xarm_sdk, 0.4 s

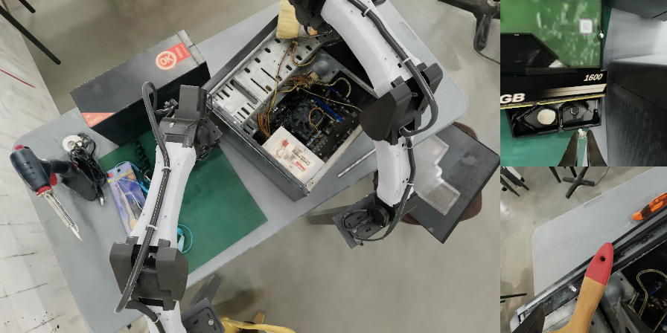R 460 -425 213, 10 -72 -68, -90 24 -38, 67. L 418 -1 62, 22 -16 -96, 16 -97 20, 7. Camera 157 11 796, 17 -10 -98, -52 -86 0
right.set_servo_cartesian([459.5, -425.1, 213.0, -151.2, -38.7, -123.8])
right.set_gripper_position(624)
left.set_servo_cartesian([417.8, -1.5, 62.4, 168.3, -10.6, 11.8])
left.set_gripper_position(63)

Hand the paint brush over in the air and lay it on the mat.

right.set_servo_cartesian([461.5, -427.4, 216.9, -149.4, -38.8, -125.9])
right.set_gripper_position(623)
left.set_servo_cartesian([417.3, -1.0, 60.6, 168.5, -10.7, 11.8])
left.set_gripper_position(0)
